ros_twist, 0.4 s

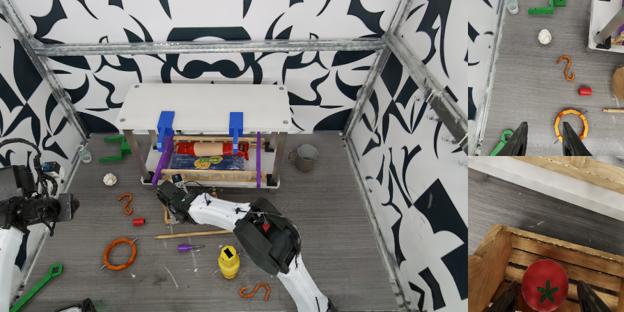R 353 83 48, 52 16 -84, 31 -95 1, 62. L 268 367 226, 57 5 -82, 9 -100 0, 36. Camera -110 -83 889, 63 0 -77, -1 -100 -1

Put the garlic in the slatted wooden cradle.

right_twist: {linear: {x: -0.006, y: -0.003, z: 0.026}, angular: {x: 0.00, y: 0.00, z: 0.00}}
right_gripper: {position: 0.062}
left_twist: {linear: {x: 0.027, y: 0.002, z: -0.019}, angular: {x: -0.01, y: 0.01, z: 0.06}}
left_gripper: {position: 0.044}
